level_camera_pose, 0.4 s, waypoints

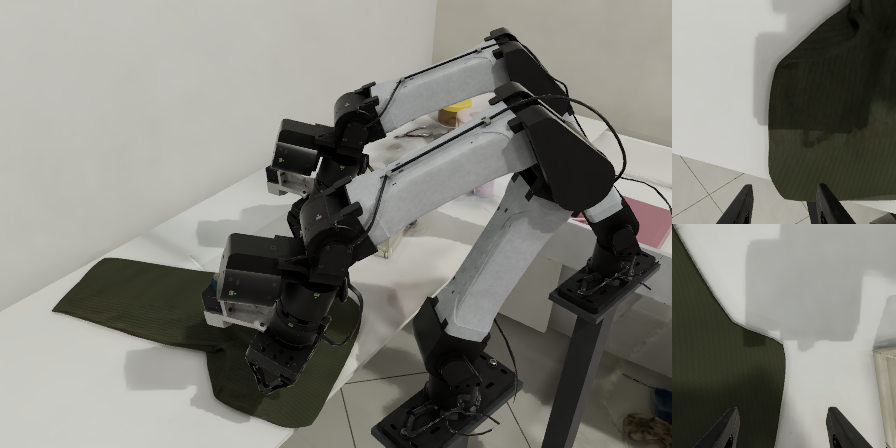R -39 611 863, -26 94 20, 59 -1 80, 57. L -80 607 565, -30 94 13, 38 0 92, 41. Camera 687, 0 56 83, 100 0 0
R490653466474594520559499580057 L480652391470594513538500592041

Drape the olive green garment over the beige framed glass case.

R488659467474595520559499581040 L477659391470594513539500592040
